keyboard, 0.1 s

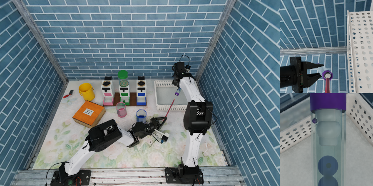R 297 694 656, 38 75 54, 83 -3 -55, 25. L 156 756 417, 86 -12 50, 6 99 13, 7. Camera 867, 0 77 64, 100 0 0

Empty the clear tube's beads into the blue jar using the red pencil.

R> d1 f2 w1 x16 L> x7
